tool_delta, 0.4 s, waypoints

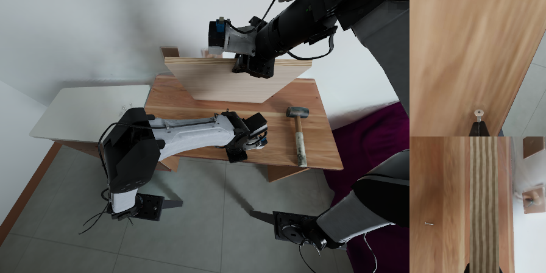R 66 241 316, -43 78 45, 11 -45 88, 17. L 90 554 179, 16 99 1, 19 -2 -98, 2. Camera 570, -6 90 44, 100 7 0

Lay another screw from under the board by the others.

R502498500500500499485 L506498460502504500498
